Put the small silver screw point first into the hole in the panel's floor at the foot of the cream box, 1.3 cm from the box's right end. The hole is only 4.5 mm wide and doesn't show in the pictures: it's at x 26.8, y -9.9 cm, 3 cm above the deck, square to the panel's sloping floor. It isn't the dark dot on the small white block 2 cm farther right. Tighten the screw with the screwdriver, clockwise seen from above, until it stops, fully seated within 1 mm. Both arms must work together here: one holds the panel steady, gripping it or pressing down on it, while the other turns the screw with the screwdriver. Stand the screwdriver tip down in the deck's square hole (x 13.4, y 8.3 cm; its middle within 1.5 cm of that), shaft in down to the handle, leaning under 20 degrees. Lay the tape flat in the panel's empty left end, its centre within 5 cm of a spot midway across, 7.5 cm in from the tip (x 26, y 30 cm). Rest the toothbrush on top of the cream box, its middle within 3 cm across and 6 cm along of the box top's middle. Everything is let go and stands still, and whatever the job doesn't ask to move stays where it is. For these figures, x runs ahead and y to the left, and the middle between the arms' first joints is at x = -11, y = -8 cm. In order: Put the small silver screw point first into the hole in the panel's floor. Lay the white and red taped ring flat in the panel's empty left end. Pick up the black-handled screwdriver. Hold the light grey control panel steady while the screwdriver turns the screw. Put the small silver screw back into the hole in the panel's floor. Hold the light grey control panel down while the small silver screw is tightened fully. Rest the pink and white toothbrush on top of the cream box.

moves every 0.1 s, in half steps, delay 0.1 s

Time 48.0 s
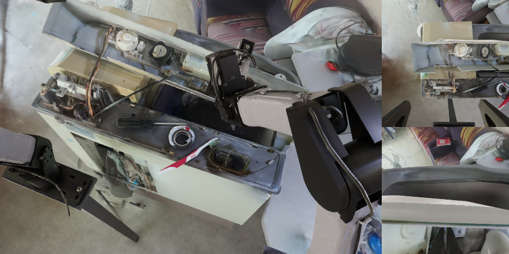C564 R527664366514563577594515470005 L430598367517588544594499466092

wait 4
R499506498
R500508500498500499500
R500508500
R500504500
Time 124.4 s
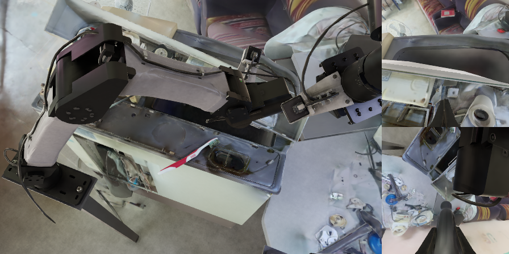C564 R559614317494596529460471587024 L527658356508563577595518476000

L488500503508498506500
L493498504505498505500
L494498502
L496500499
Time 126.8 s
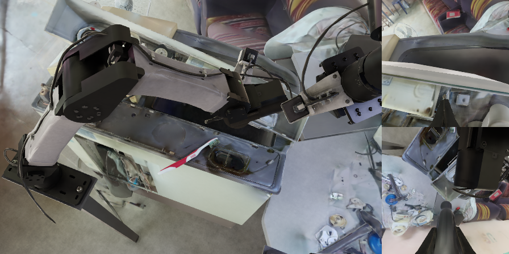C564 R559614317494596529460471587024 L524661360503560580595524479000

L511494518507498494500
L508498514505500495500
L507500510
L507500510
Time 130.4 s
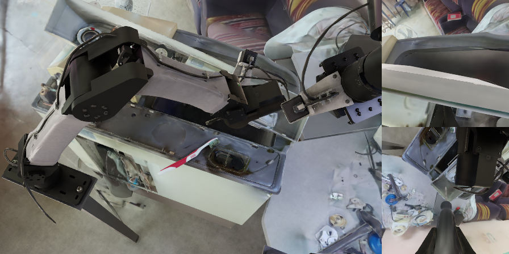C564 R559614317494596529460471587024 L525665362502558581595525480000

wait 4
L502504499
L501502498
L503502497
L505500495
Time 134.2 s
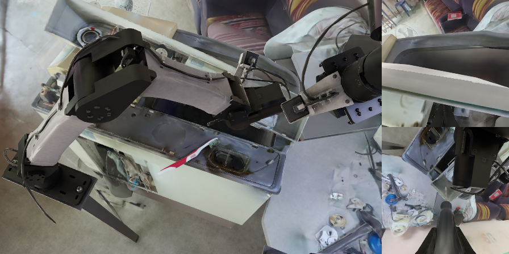C564 R559614317494596529460471587024 L525666362501558581595526480000

L505502488
L505502488
L505502488
L505502488
L504502491
L502504493
L500504494
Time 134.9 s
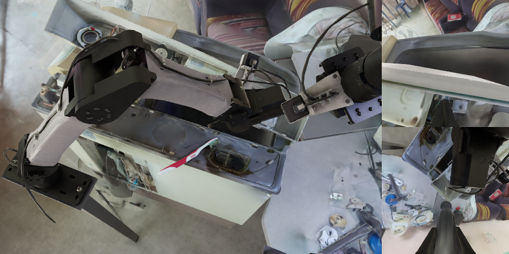C564 R559614317494596529460471587024 L526665361502557582594526480000

L501504496
L501504496
L501504496
L501504496
L501504496
L501502496
L499502496
L501504496
L499502496
L499504496
L499504496
L499504496
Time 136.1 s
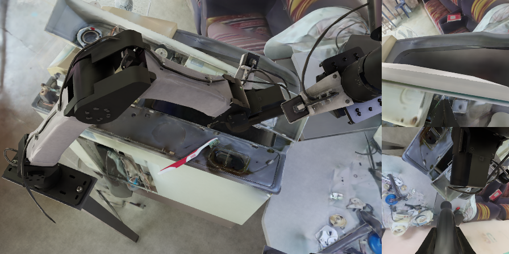C564 R559614317494596529460471587024 L526665361502557582595525480000

L501498496
L500492494
L498488492498504501500
L498484492
L495482495499502504500
L489482499500500508500
L485484504503500510500
L483482507503500510500
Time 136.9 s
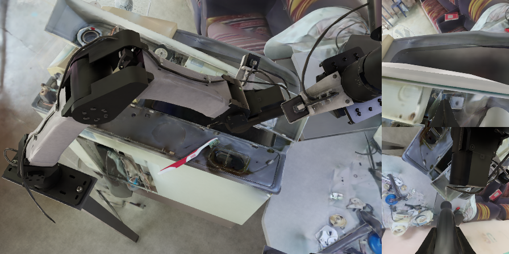C564 R559614317494596529460471587024 L526665360505558581594524477000

L485482506503500510500
L483482507503498510500
L483482507503498510500
L483482507503498510500
L483482507503498510500
L483482507503498510500
L483482507503498510500
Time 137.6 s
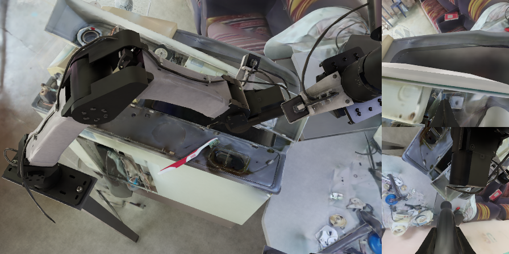C564 R559614317494596529460471587024 L526665359505558581594525477000

L486484508503498510500
L488484510504498507500
L493486510
L495486512
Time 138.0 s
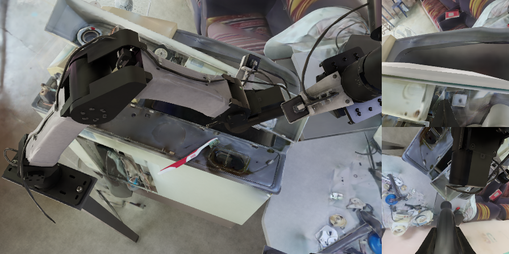C564 R559614317494596529460471587024 L525665359503559580593528476000

L497488511
L499488511
L501488510505496496500
L503490510503496495500
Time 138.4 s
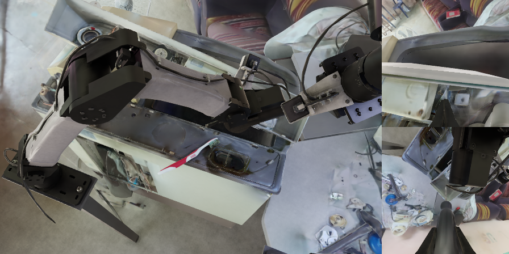C564 R559614317494596529460471587024 L524664359502559581592530476000

L505490509503498495500
L507492509502498493500
L508492506502498493500
L509492504502498493500
L507492504502498493500
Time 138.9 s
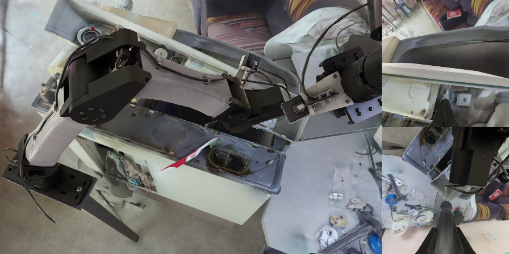C564 R559614317494596529460471587024 L524664359501559581592531476000

L505496503
hold
hold
hold
L504500505
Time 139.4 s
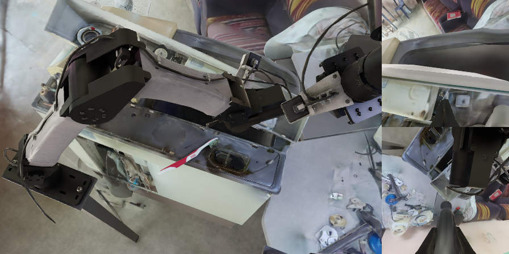C564 R559614317494596529460471587024 L524663359501558581592530477000

L503500510
L501500512
L499502517499496498500
L499502519
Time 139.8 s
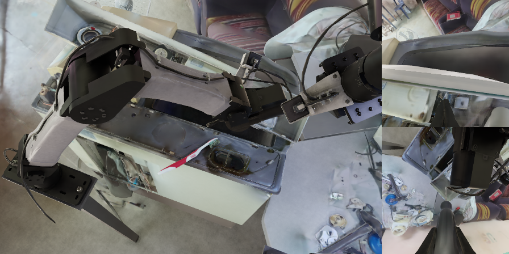C564 R559614317494596529460471587024 L525663360502558582593529477000

L501502518499496498500
L500506516
L500508515500496500500
L500512515
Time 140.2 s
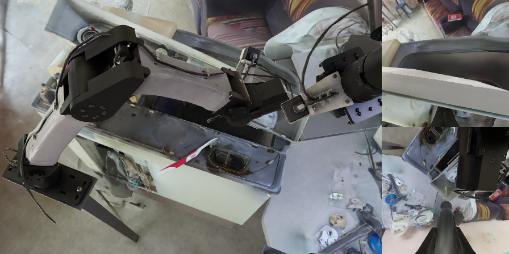C564 R559614317494596529460471587024 L525662362501558582594527479000

L500512516
L499516513
L498520509
L499520504
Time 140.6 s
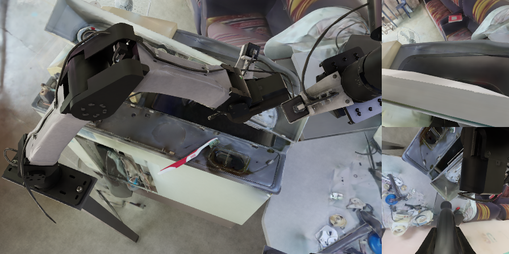C564 R559614317494596529460471587024 L525661364501557582595526480000

L499522504
L499522502
L499522502
L497522503
L497524503498500507500
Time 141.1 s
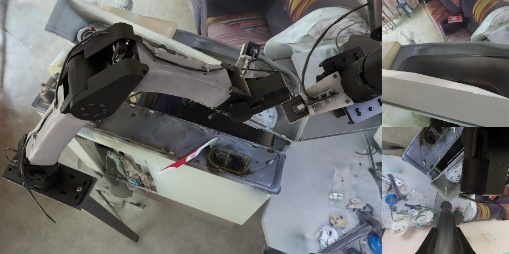C564 R559614317494596529460471587024 L525660364501557582595525481000

L497524503498500507500
L496520501
L496512499
L499504498
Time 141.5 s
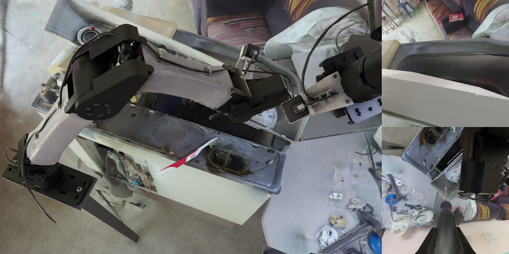C564 R559614317494596529460471587024 L525663365500557582594527481000

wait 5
L498504499
L498506499
L497508497
L495512497
L495514497499500502500
L495516497
L495518497
L495516497499500502500
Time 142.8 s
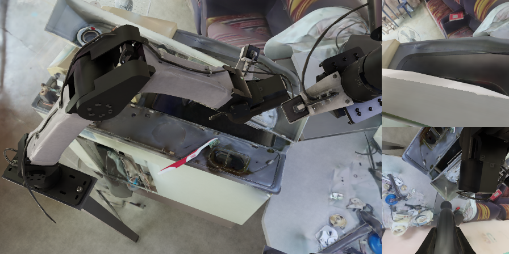C564 R559614317494596529460471587024 L525664365500558582594528481000

L495512497
L496510499
L496508499
L495508497
L495508497
L496508499
L496508499
L495508497
